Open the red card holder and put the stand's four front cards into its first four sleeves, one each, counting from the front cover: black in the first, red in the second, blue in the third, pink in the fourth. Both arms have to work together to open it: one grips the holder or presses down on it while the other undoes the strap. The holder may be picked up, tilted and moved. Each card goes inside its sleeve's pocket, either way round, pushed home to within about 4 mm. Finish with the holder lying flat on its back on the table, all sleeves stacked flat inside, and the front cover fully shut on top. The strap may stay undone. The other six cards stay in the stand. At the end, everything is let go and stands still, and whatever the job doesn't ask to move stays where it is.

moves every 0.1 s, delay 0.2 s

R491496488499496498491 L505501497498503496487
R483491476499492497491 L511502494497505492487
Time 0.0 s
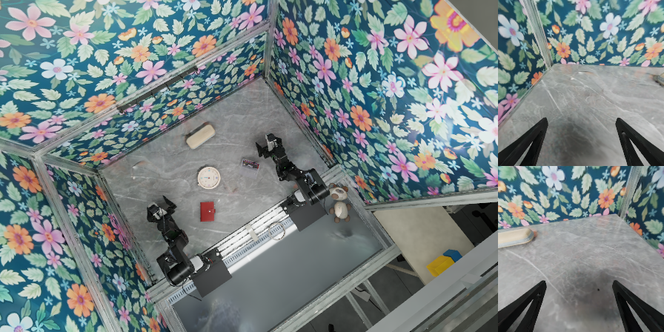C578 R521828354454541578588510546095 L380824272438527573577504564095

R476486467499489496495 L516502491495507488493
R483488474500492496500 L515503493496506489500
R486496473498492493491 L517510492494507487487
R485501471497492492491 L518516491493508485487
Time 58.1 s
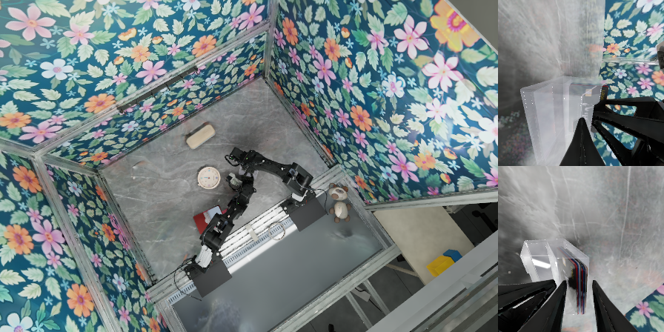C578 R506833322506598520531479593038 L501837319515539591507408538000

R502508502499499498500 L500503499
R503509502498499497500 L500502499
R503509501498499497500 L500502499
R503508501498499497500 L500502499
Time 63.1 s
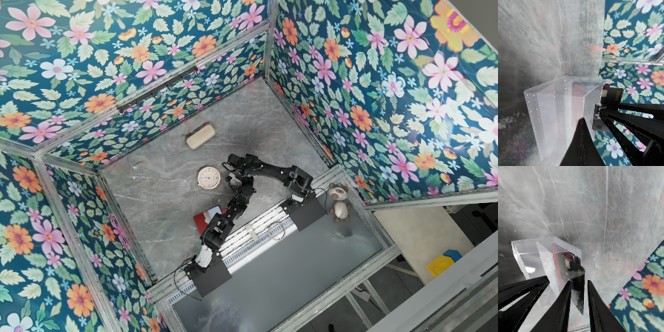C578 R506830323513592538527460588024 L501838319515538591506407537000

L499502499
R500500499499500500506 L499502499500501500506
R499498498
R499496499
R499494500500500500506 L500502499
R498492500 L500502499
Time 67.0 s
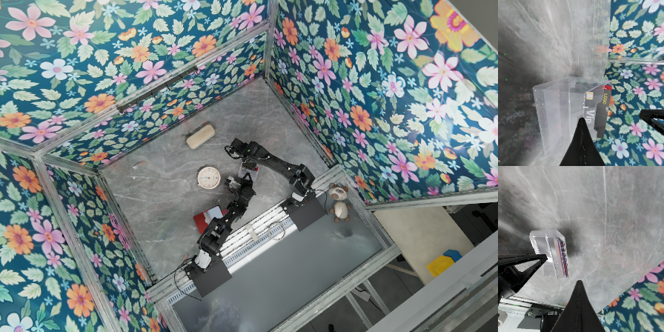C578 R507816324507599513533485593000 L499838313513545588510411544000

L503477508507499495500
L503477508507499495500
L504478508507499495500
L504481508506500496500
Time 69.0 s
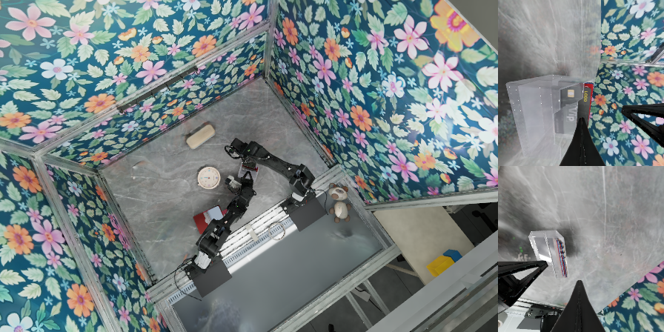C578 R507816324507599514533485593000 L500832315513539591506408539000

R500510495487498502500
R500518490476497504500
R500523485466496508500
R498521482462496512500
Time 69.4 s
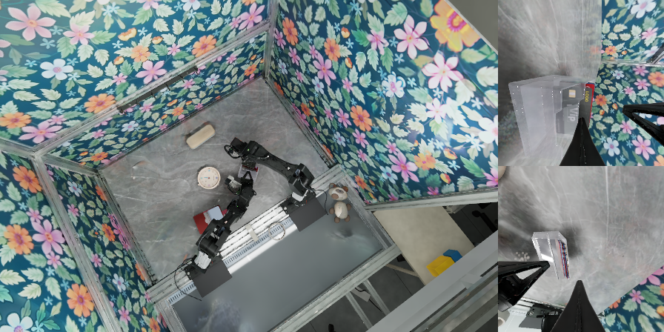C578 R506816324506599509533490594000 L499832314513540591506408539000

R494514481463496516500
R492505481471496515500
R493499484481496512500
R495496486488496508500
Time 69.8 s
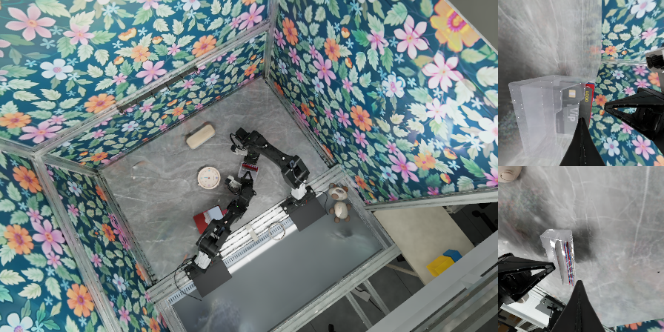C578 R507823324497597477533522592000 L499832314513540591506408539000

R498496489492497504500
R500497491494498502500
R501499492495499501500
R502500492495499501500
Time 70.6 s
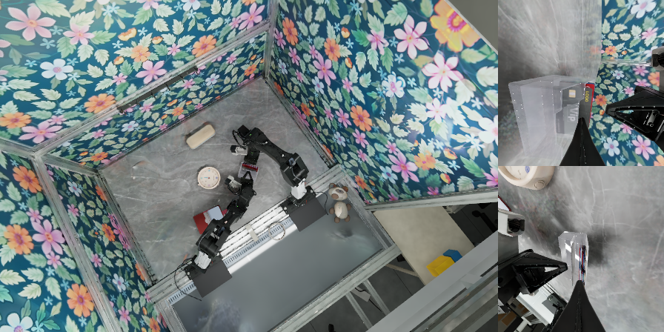C578 R505821321490593465528536589000 L499832314513540591506408539000

R502502499
R502502499
R502502499
R502502500
hold
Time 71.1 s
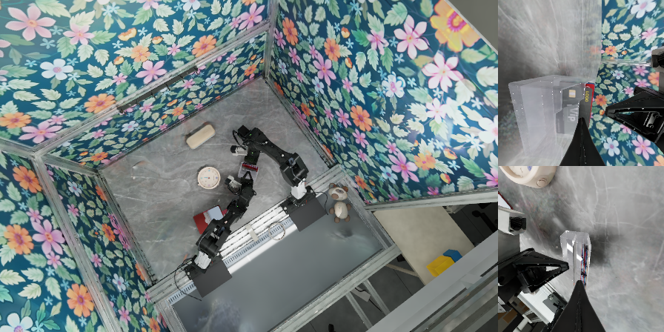C578 R505822320490593464527537589000 L499832314513540591506408539000

hold
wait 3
R500500501500500500514 L499503499
R500500501500500500508 L499506498501501500500
R500500501500500500507 L499509498
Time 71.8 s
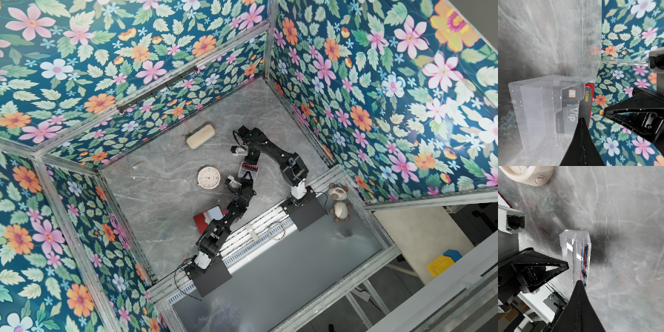C578 R506822320491593464527537589002 L499832314513540591506408539000

L499512497
L499517497
L500522498
L499524498
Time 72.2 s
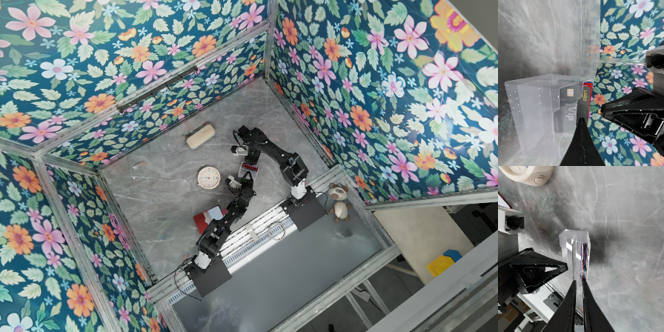C578 R506822320491593464528537589011 L500831314514538591505408538000

L499526497497501503500
L498525497497501503500
L498523497498501503500
L499523499498501503500
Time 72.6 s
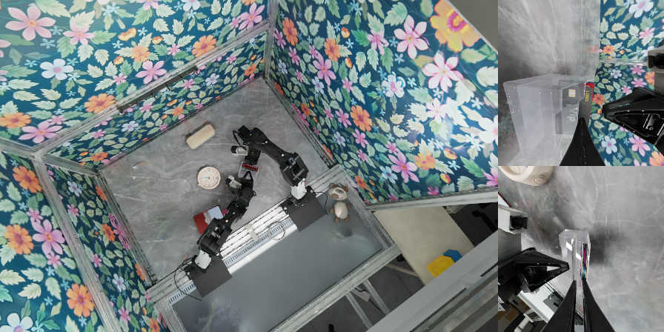C578 R506822320491593464527538589011 L500832315515537592504407537000

L500523500497501503500
L500522502497501503500
L501519504498501503500
L501517506498501503500
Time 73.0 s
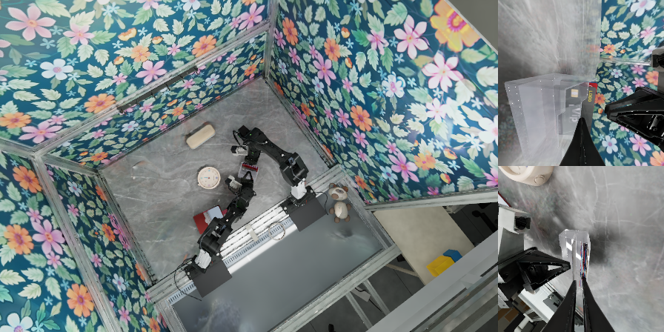C578 R506822320491593464527538589011 L500834315515537592505407537000

L501516507498500503500
L501516507498500503500
L500518507498500503500
L499520504497500504500
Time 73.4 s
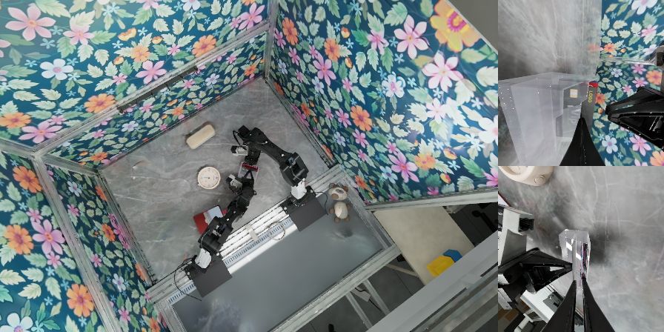C578 R506822320491593464527538589011 L501833316516537592504407536000

L497521502496500504500
L497520501497500504500
L497520501497500504500
L497519502497500504500
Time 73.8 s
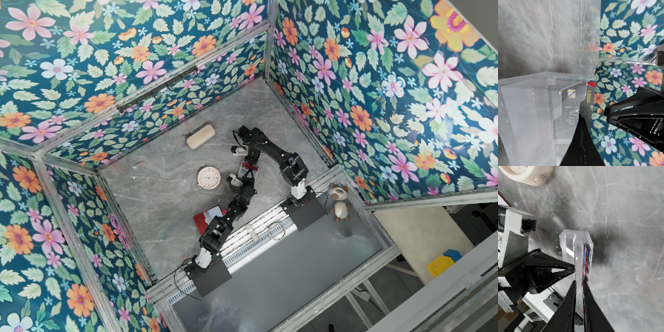C578 R506822320491593464527538589011 L502833317516536592504407536000

L498519501497500504500
L497517501497500504500
L497517498496500504500
L496517496496500504500
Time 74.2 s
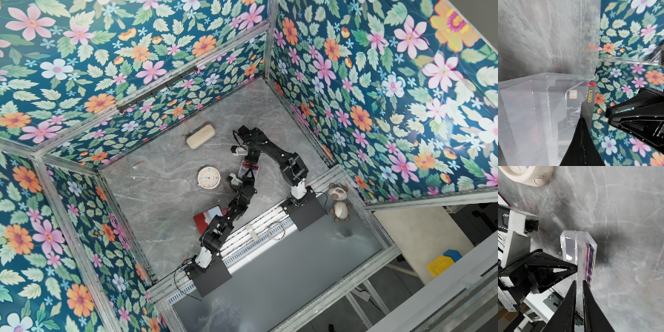C578 R506822321490593464527537589011 L502834318516536592504407535000

L496517496495500503500
L496517495495500503500
L496517495495500503500
L496517495495500503500
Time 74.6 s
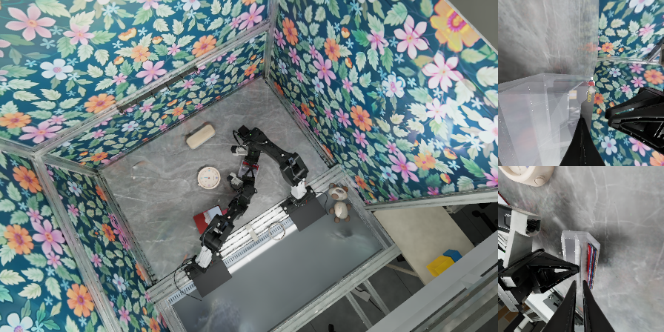C578 R506822321490593464527537589011 L502834319516534593504406534000

L496516495495500503500
L496515495495500503500
L496515495495500503500
L496515495495500503500
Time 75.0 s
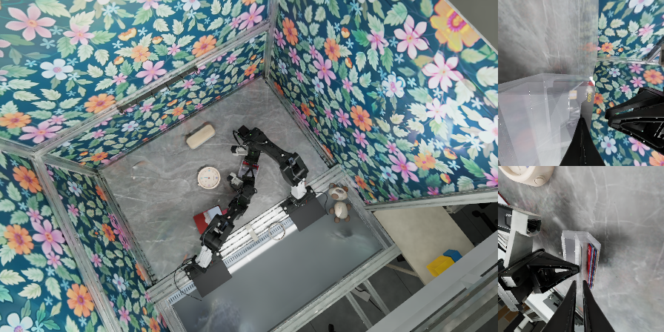C578 R506822321491593464527537589011 L503834319516534593504406534000

L496515495495500503500
L496514495495500503500
L496514495495500503500
L496514495495500503500
L496514495495500503500
L496514495495500503500
L496514495495500503500
L496511496495500503500
L497508496495500503500
L497506497495500503500
L497503497495500503500
L496502495495500503500
L496501494496500503500
L495501492496500502500
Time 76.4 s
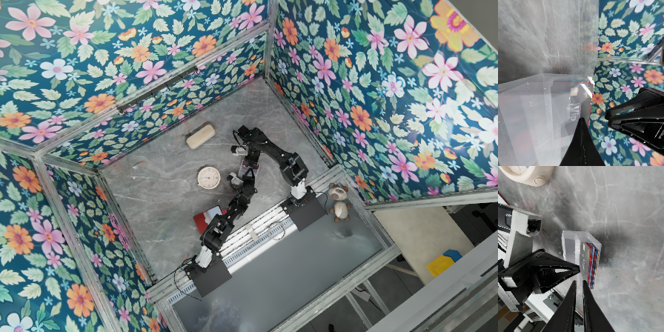C578 R506822321491593464527537589011 L503834319516535592504406534000

L495500492497500502500
L495499490497500502500
L495498490498500502500
L494497489
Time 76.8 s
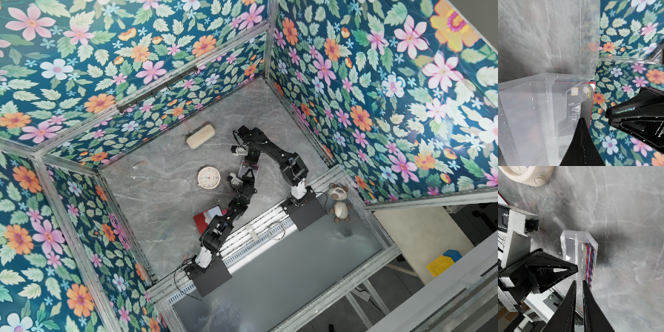C578 R506822321491593464527537589011 L502834318516536592505407536000

L494496490
L492494483
L490492474
L491482470503499498500
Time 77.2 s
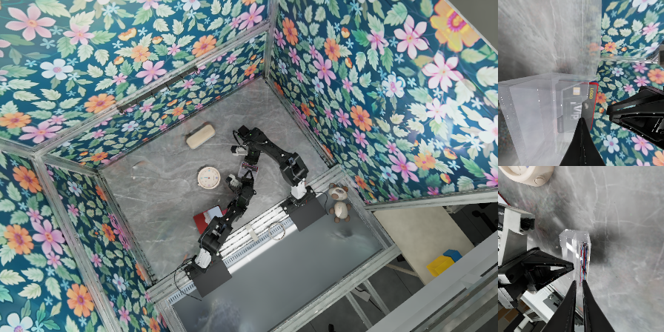C578 R506822321491593464527537589011 L501836315516540590507408539000

L492480468504499497500
L497480478506499496500
L502485486502499497500
L505491493498499497500
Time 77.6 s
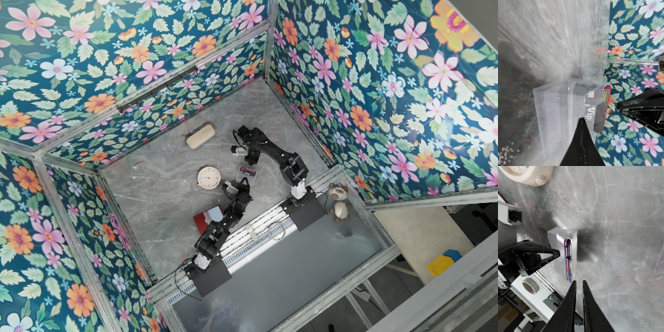C578 R506822321491593464527537589011 L495838306514544589510410543000

L504496493494500498500
L504501491491500499500
L504501492492500499500
L505505493492501498500
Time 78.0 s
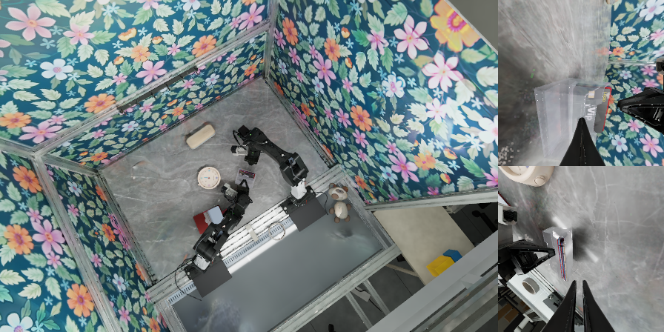C578 R506822321491593464527537589011 L494838304513546588509411545000

L505508494492501498500
L506510495492501499500
L507513495491502499500
L507515495491502499500
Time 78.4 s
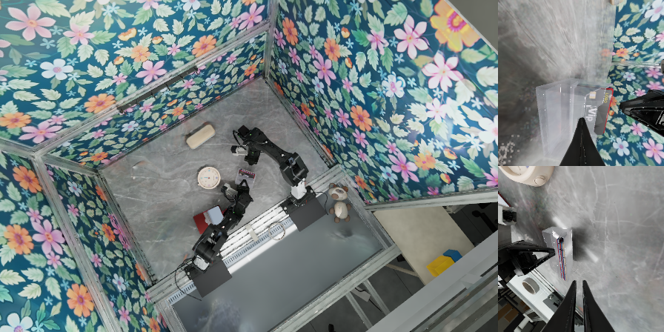C578 R506822321491593464527537589011 L494838304512549586509413548000

L507518495490502499500
L507518494490503499500
L506518492491503499500
L505517490492503499500
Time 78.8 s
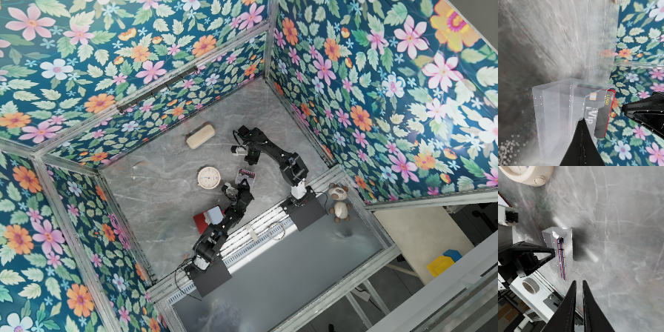C578 R506822321491593464527537589011 L495838305511552585509414551000

L505517490492503499500
L505517490492503499500
L505517490492503499500
L505517490492503499500
L505517490492503499500
L505517490493503499500
L505517490493503499500
L505517490493503499500
L505517490493503499500
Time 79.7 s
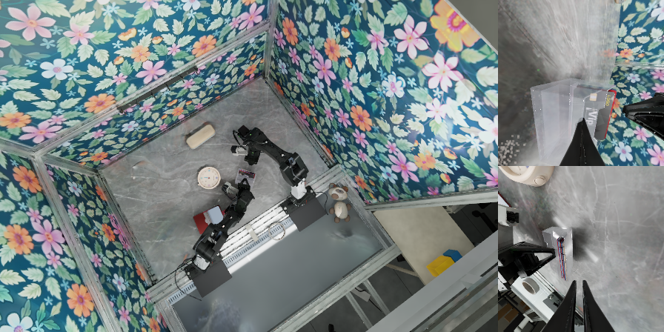C578 R506822321491593464527537589011 L495839306510553584509415552000

L505517490493503499500
L505517490493503499500
L505515491493503499500
L504513492494502499500
L503511494495502499500
L502509495496502499500
L502506496497501499500
L501505497498501500500
L501502498499500500500
L500500500
hold
L501499499
L501498499
L501497499
L501497499
L501496499
L501496499
L501496499
L501496499
L501496499
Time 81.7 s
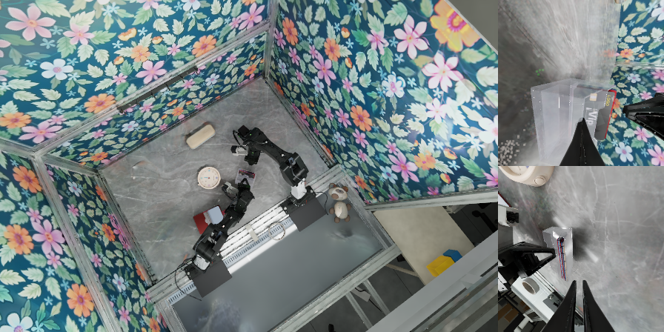C578 R506822321491593464527537589011 L495839306510553584509415552000

L501496499
L501496499
L501496499
L501496499
L501496499
L501496499
L501496499
L501496499
L501496499
R497501495502500499506 L501496499
R495502490503500499506 L501496499
R494504487504501499509 L501496499
R494504485505501499506 L501496499
R496501490505501499500 L501496499
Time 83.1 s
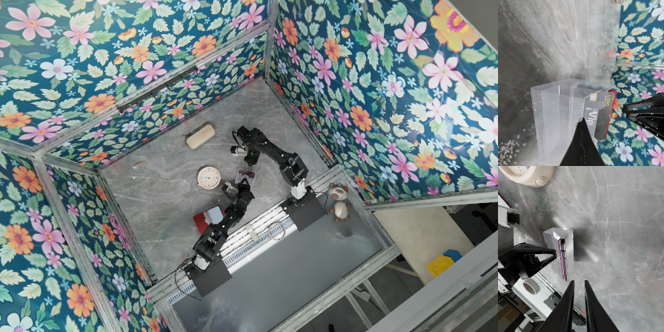C578 R505822319491593464528537589018 L495839306510553584509415552000

R496499494506501501500 L501496499
R497499496505502501500 L501496499
R499500496504501501500 L501496499
R499500495504501501500 L501496499
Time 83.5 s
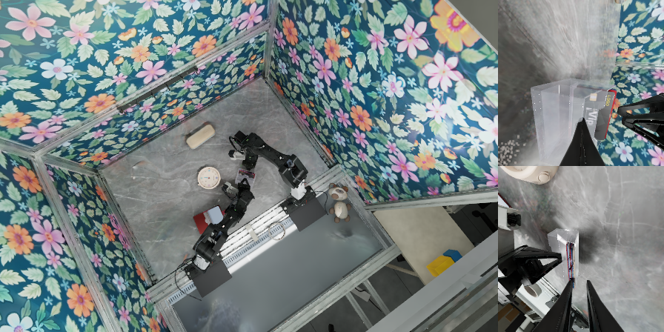C578 R503824315492593464528536589022 L495839306510553584509415552000

R499501494504501501500 L501496499
R499500493504500501500 L501496499
R499498496504500501500 L501496499
R499497499504500501500 L501496499
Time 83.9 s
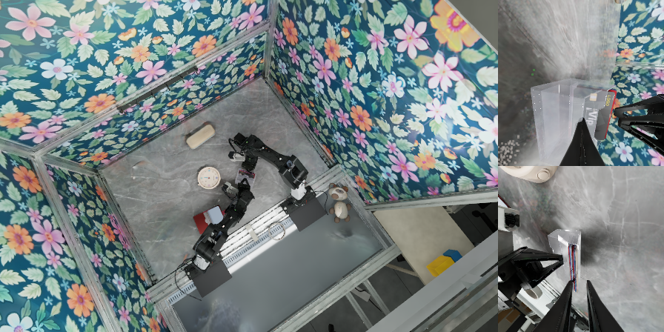C578 R503825313493593464529536589022 L495839306510553584509415552000

R500497500504501501500 L501496499
R500497500504500501500 L501496499
R500497500504500501500 L501496499
R501497500504500501500 L501496499
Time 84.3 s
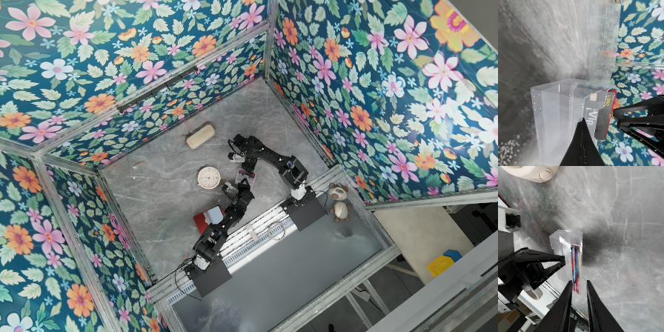C578 R502825313492593465529536589022 L495839306510553584509415552000

R501497500503500501500 L501496499
L501496499
L501496499
L501496499
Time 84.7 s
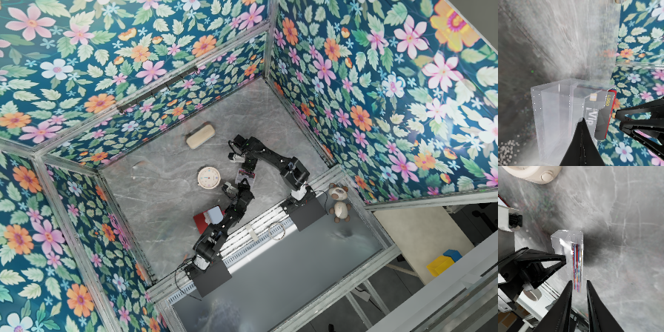C578 R502824313491594467529534590022 L495839306510553584509415552000

L501496499
L501496499
L501496499
R500502498 L501496499
R499503497 L501496499
R499503496 L501496499
R498503496 L501496499
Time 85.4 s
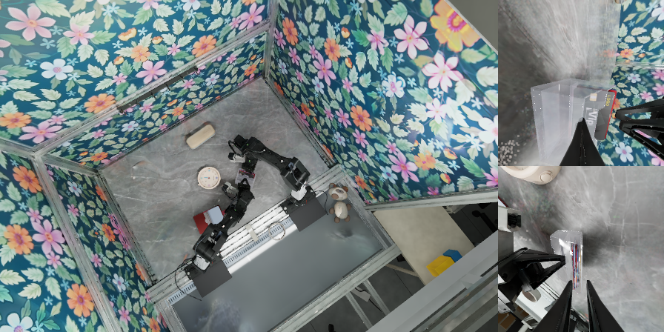C578 R502825312492594468529533590022 L495839306510553584509415552000

R498506496 L501496499
R497508496 L501496499
R497509497 L501496499
R496508498 L501496499
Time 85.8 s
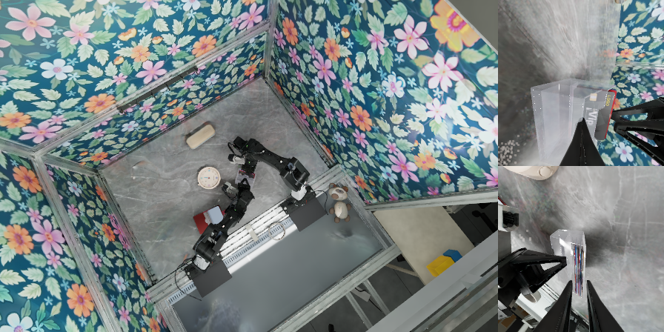C578 R502827311492594467529533590022 L495839306510553584509415552000

R496507499 L501496499
R496508499 L501496499
R497509499 L501496499
R497509498 L501496499
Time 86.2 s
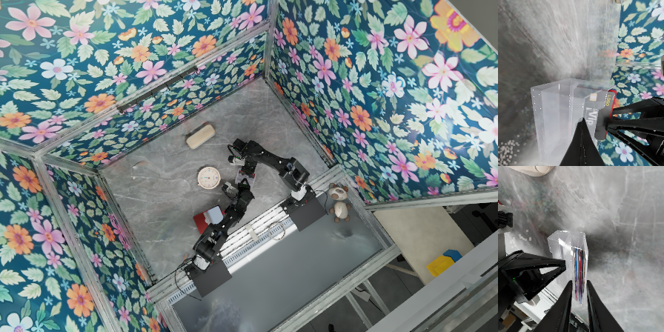C578 R502829310492594468528533590022 L495839306510553584509415552000

R498506499 L501496499
R498504500 L501496499
R498503500 L501496499
R499502500 L501496499
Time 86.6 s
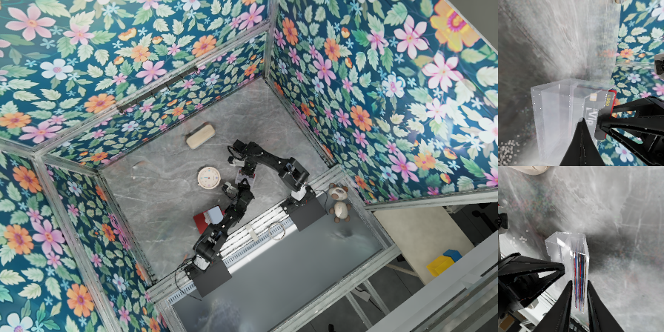C578 R501831309492594468528533590022 L495839306510553584509415552000

R499502500 L501496499
R499502500 L501496499
R499502500 L501496499
R500502500 L501496499
R500502500 L501496499
R499502500 L501496499
R499502500 L501496499
L501496499
L501496499
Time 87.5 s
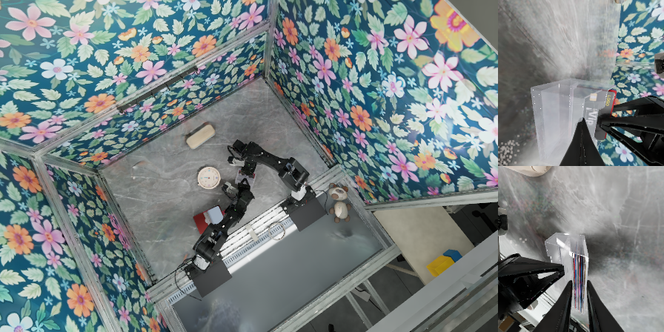C578 R501831309491594468528533590022 L495839306510553584509415552000

L501496499
R499499500500500501494 L501496499
R499499501500500501494 L501496499
R500500501500500501489 L501496499
